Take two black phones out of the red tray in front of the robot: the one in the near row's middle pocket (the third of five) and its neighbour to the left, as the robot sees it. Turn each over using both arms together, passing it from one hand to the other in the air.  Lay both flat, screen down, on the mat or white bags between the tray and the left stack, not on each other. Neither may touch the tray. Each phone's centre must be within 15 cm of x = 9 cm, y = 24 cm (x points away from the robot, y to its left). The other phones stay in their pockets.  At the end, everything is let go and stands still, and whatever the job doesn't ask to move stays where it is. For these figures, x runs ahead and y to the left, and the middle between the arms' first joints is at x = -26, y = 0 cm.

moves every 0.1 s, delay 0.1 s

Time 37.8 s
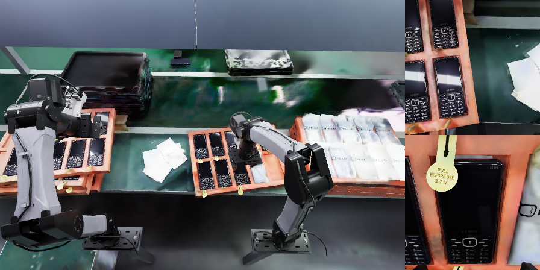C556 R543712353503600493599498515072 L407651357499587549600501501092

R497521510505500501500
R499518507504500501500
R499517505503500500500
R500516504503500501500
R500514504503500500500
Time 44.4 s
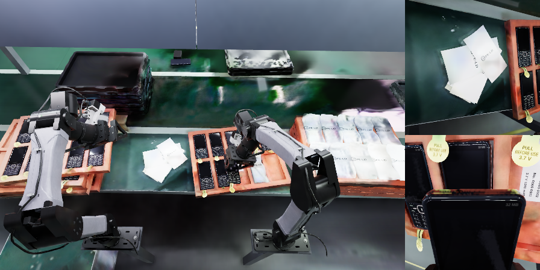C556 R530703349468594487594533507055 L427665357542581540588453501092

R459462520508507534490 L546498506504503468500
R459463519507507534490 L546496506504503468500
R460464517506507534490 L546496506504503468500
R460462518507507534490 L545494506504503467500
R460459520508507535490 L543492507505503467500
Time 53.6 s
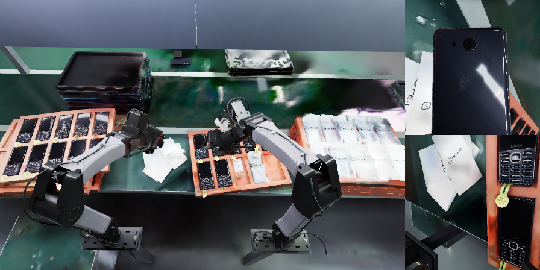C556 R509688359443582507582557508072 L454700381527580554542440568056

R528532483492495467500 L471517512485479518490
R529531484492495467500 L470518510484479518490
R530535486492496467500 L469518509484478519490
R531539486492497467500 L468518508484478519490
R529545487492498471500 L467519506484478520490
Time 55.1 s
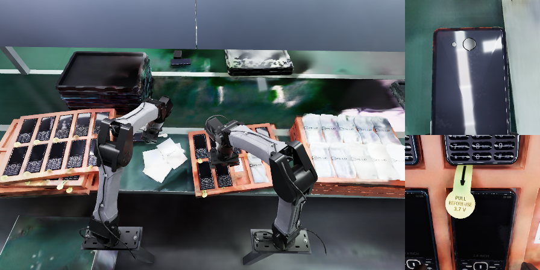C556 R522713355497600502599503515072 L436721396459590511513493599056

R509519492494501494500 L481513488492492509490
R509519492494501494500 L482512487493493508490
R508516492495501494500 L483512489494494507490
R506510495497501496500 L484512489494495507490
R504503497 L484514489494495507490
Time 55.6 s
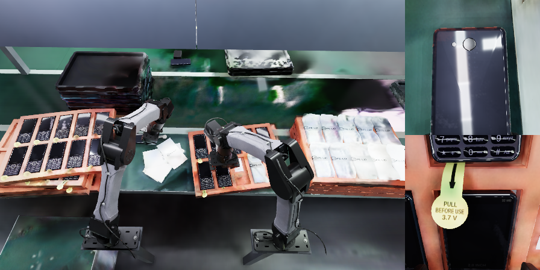C556 R523717354501600499599499514072 L435724396456590508509496599056

R502500498 L484513489494495507490
R501500498 L484512489495495507490
R501500498 L485510490495495506490
R501500498 L485510490495495506490
R501500498 L485510490495495506490
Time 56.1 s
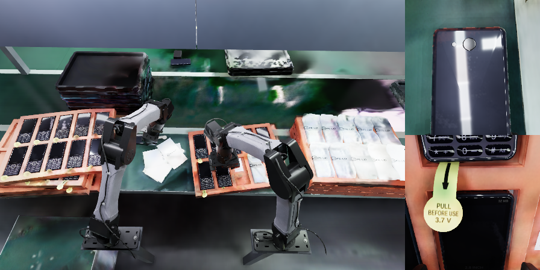C556 R523718354502600498599498514072 L434725395456589507509496600056

R501500498 L485510490495495506490
R501500498 L486508490495496506490
R501500498 L491505490495497504490
R501500498 L495503491496499502490
L497502493497499501490
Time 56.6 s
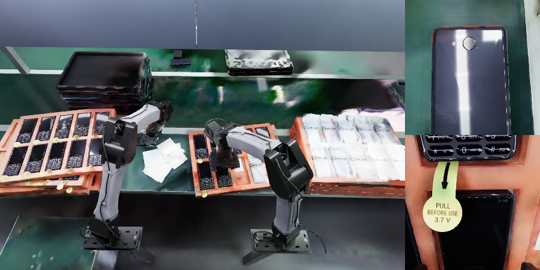C556 R523718354502600498599498514072 L431727394451587504506498600056

L499501495
L500501496
L501501498
L501501498
hold
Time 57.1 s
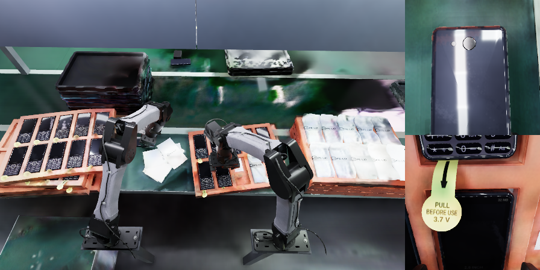C556 R524718354502600498599498514072 L430727393450587502505500600056

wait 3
L502501500
L502501500
L503501501
L502501501
R501501500 L502500500500501499514
R503503499 L501500500500500499512
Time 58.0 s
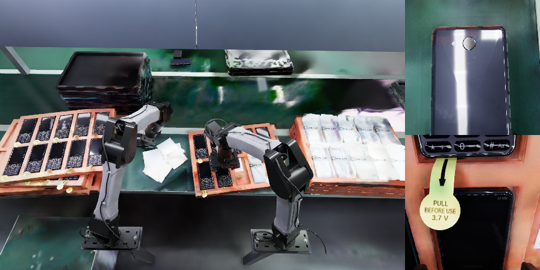C556 R524718353503600498599498514072 L430727393450586502505501600056

R502505500 L502499500500500499514
R501504502 L503498502
R498503505 L503494502501500498508
R497504506502500502500 L503491502501500498506
R497505508502500502500 L503484503
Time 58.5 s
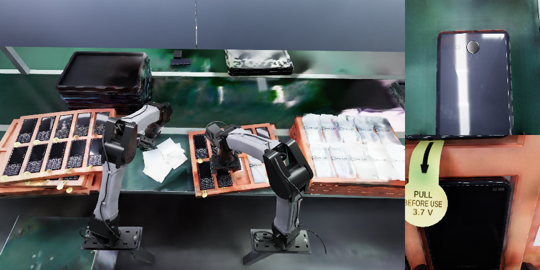C556 R525720351504600495599496514072 L429727392449586501505502600074

R496506508503500503500 L503478503
R496506508503500503500 L503478503
R496506509503500503500 L504473505502500497500
R494504511503500503500 L504469507503500498500
R494504511503500503500 L503467509504500498500
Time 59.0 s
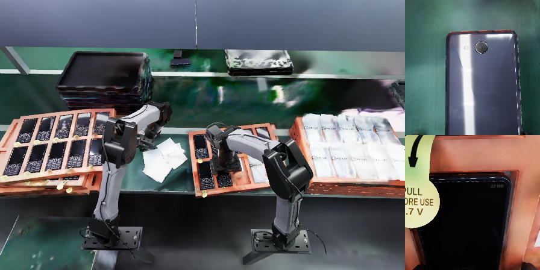C556 R526721350505600494599496514072 L430726391449586499505504600076

R495504511503500503500 L503467508504501498500
R495504511503500503500 L502468507504501498500
R494505511503500503500 L502468507504501498500
R495505510503500503500 L502468508505501498500
R495507509503500503500 L502470509505501498500
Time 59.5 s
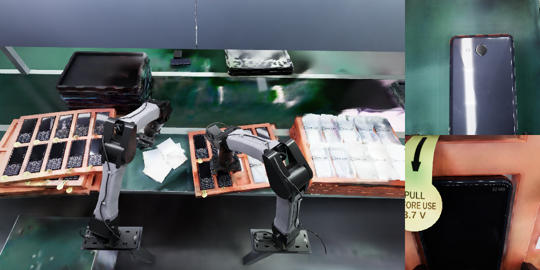C556 R526721351505600495599496514072 L430723391449586497504506600076

R495509507502499502500 L502472508505501498500
R495508507502499502500 L502472509506501498500
R495508507502500502500 L502473509506501498500
R495508507 L502473509506501498500
R495508507 L502476509506501498500
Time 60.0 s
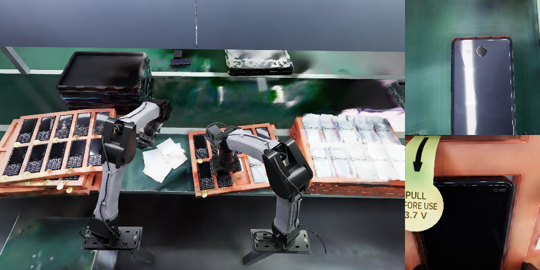C556 R526721351505600495599496515072 L430721391449586498505505600076

R495508507 L501483506504500499500
R495508507502500502500 L500494502
R495508507 L499502500
R495508506 L499505499
R495508506 L499505500
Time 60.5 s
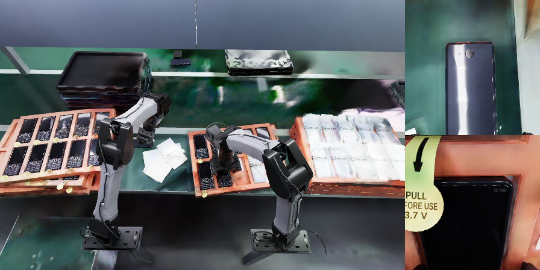C556 R526721351505600495599496515072 L431715393451587502505500600076

R495508506 L499505500
R495508507502500502500 L499505500
R495508506 L499505500
R495508506 L499505500
R495508506 L499504500
R495508506502500502500 L499504500
R495508507 L500504500
R495508507502501502465 L500504500
R495508506502501502465 L500504500
R500507506502501500481 L500504500
R501506505502501500483 L500503500
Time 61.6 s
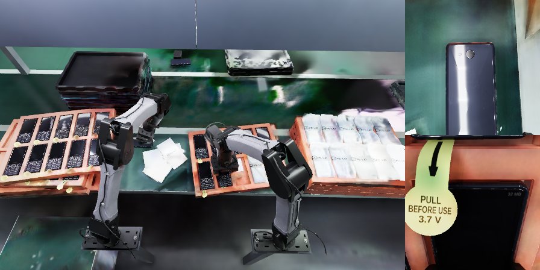C556 R524721351502600495599499515055 L430716393451587502505501600076

R501506505502501500483
R501507505502501500483
R501506505
R501506505
R501506505
R501506505
R501507505
R501506505
R501506505
R501506505
R501507505
R501506505
R501507505
R500506505
R501506505
R501501504
R500495503503501502490
R500492503503501501490
R500490503502501501490
R500488503499501501490 L504496497504505495513
R500485503497501501490 L509492494507509491513
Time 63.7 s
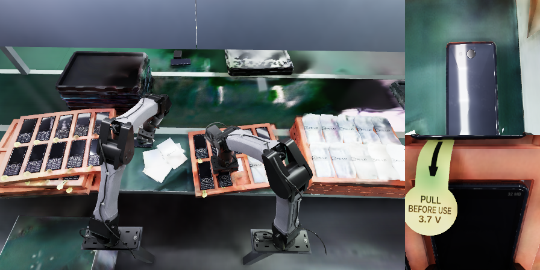C556 R524721351502600495599499515055 L430716393450587502505501600079

R500484502496501501490 L514486491511513486507
R501483498494501500490 L522474497517516481500
R502483493495501501490 L527469502520518477500
R502482487496501501490 L530472503520519476500
R504480480497501501490 L532476502520520476500
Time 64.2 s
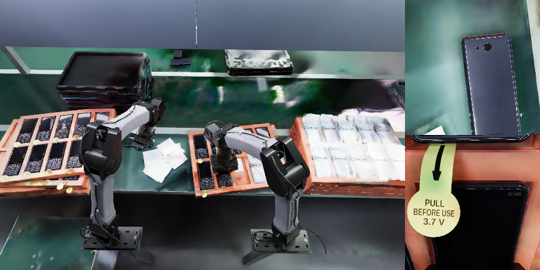C556 R524721351503600492599498515055 L431713385462591514516492598088

R505478473497501501490 L533478502519521477500
R506468471497502502490 L534477502520521477500
R504458471498502503490 L534474503521522476500
R497449474496503509490 L535472503521522476500
R491445481496504515490 L535470502521522476500
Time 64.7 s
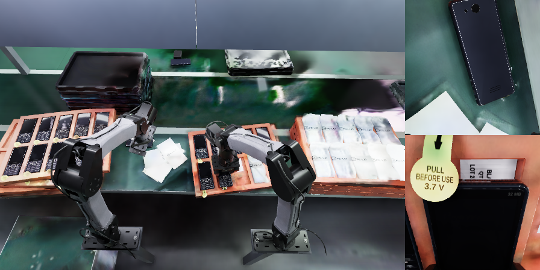C556 R524716348501600494599500515055 L437709380487594533531473591088

R484448491496505521490 L535469503522523476500
R479450498498506526490 L534468502522522476500
R478455502498507528490 L532467501523522475500
R475458505500506530490 L534465501524523475500
R471460508502505532490 L534463500524523475500
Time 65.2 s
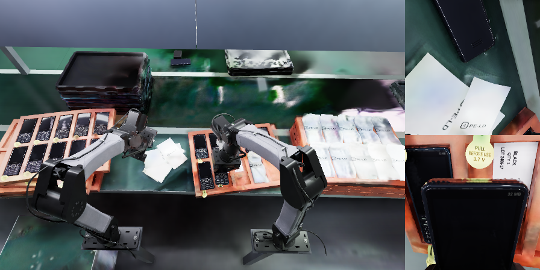C556 R520706347480598490597520509055 L444705375515587546538452579088

R468461511503505533490 L535461501525523476500
R469462510503506534490 L535459500526524476500
R468462510503506534490 L534458498526524476500
R468461511504505535490 L533456496527524475500
R467457514505505535490 L533453495528524475500
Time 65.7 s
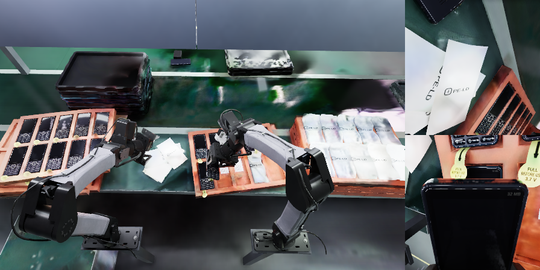C556 R512702351452587493587549502055 L451701372543573553538432563088

R467455515505505536490 L533452493529525475500
R467452516506505537490 L533450492529525476500
R467451516506504537490 L533448491530525476500
R467448516507504537490 L532447489531525476500
R468445518508504538490 L530446486531525476500
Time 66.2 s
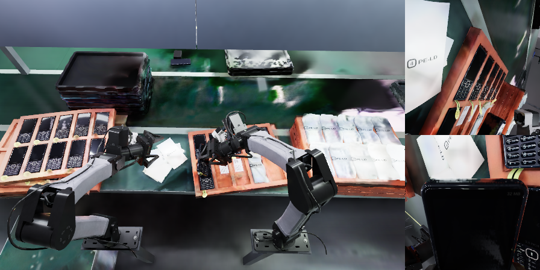C556 R502699356427568498568573494055 L459696368568551552529416545088

R469443518509504538490 L528446484530524475500
R470440518510503538490 L528447483530524475500
R470438519511503538490 L527451481528524476500
R472440517511502536490 L527455482526522479500
R475446514510500532490 L526456482525519483500
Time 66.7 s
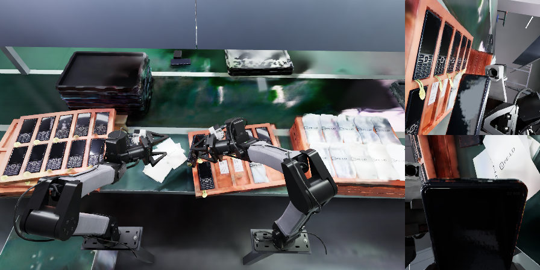C556 R494693362409540510539592490055 L466689366586523545513404524088

R479452510509499528490 L524458483523516486500
R483456503509497522490 L520463482520514489500
R485457499509496519490 L517470484517511492500
R487460497509496516490 L514475485514509494500
R489465497508496515490 L515478486513508496500
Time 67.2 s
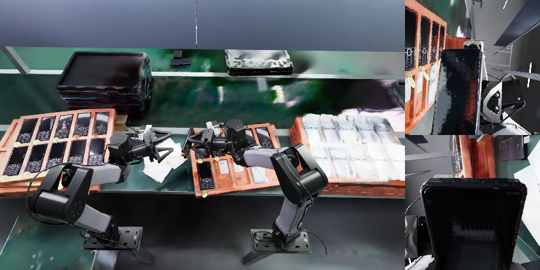C556 R488687368403518516517598491055 L472683366592508539503401512088

R490469496507496514490 L514480489512507497500
R490471496507497513490 L513481492511506497500
R491471495507497512490 L512480494511505497500
R493472494508497510490 L509478495512504496500
R496473495508497508490 L507476495513504496500
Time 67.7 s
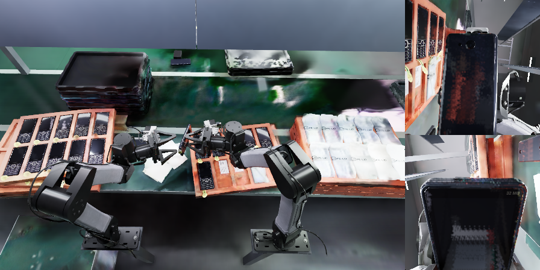C556 R486685369402509517507599491055 L476684365593507536503401512088

R497476495507497506490 L505477495513504496500
R497478495507497505490 L505476494513504496500
R497479495506497505490 L505476494512504496500
R497480495506497505490 L505476494512504496500
R498483495505497504490 L504478494512504497500
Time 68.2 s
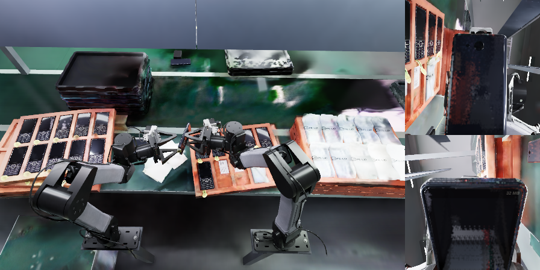C556 R485682369401505517504600494055 L477683365593506536503401511088

R499487497504498502490 L503480495511503497500
R499490498503499501490 L502483496509503498500
R500492499 L501487496507502498500
R500492500 L501491496505502499500
R500493500 L500494497503501500500
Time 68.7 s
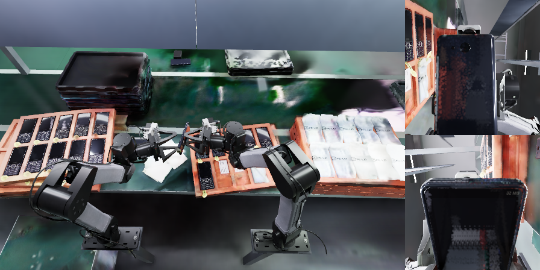C556 R485680367401503514502600496055 L477679364594501535500400503088

R500493501 L500497498
R500495501
R500498501 L500502500
L500504500
L500504500
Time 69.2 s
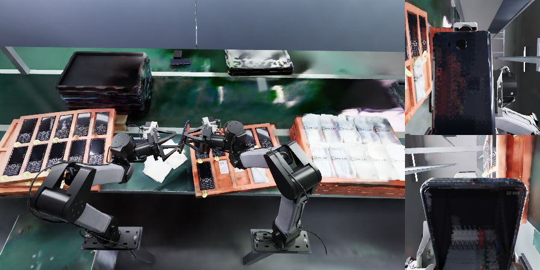C556 R485678367401501514501600498055 L477677364594500534500400500088

L500503501
L500503501
L500503501
L500502501
hold
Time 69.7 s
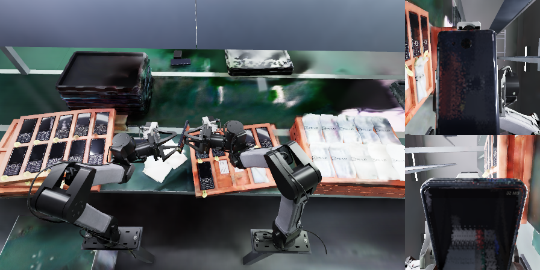C556 R485678367401501514501600499055 L478678364594501534500400501088

hold
hold
hold
hold
hold
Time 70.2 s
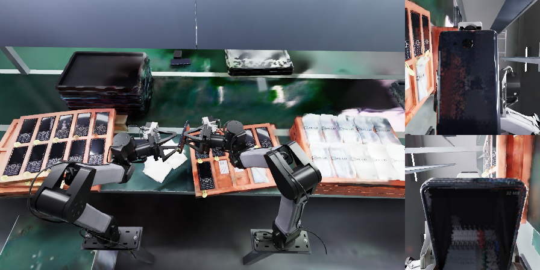C556 R485678367401502514501600498055 L478678364594501534501400501088

hold
L506501499
L513502498
L516503497
L514503500
L506504504500497500491
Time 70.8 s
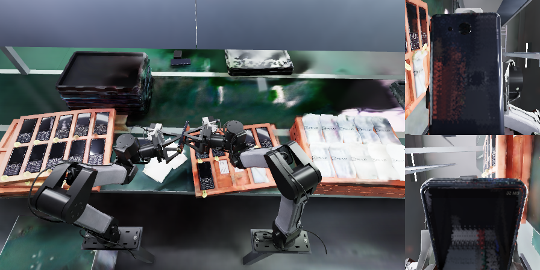C556 R485679367401502514501600498055 L482678361595501530501400501088

L501504506500497500491
L499504507500497500495
L499504506
L499504506
L499505505
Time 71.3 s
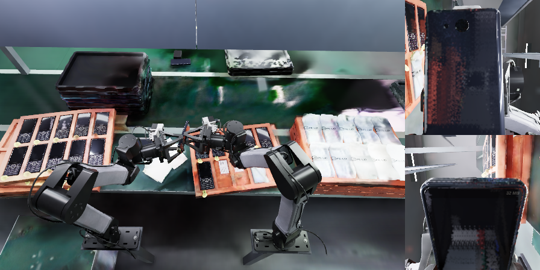C556 R485679367401502514501600498055 L483678361595501531501400501080

L499504505500498500493
L499503504500499500493
L499500502
hold
hold
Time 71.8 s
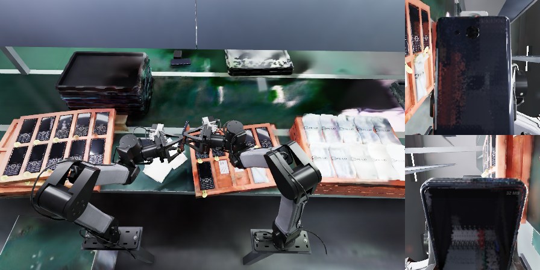C556 R485679367401502514501600498055 L483679362595502533501400502074

hold
L500500500500500500465
L500501500500500500465
L500501499500500500482
L500500500500500500484
